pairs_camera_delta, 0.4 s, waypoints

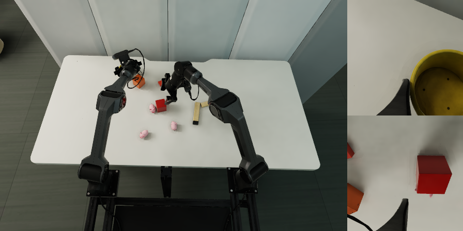R -41 -100 1077, -39 50 77, 24 87 -44, 80. L -273 -272 1236, -34 -16 93, 87 -42 24, 81. Camera 1021, 2 -47 -88

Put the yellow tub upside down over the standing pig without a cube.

R: position x=+0 y=+0 z=+0 rotation rx=+0.0 ry=+0.0 rz=-0.1 grip=-1 | L: position x=+0 y=-14 z=-26 rotation rx=+0.2 ry=-0.1 rz=+0.0 grip=-12
